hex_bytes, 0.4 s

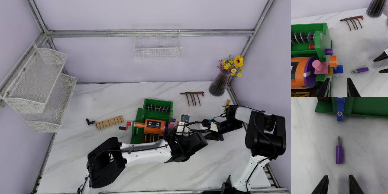R 317 833 425, -70 72 1, 2 1 100, 31. L 168 726 393, 15 55 82, 98 3 -19, 28. Camera 878, 0 77 64, 100 0 0

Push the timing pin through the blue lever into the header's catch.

800800800800800800AF07F980D7FC7FA7F77FCB3A
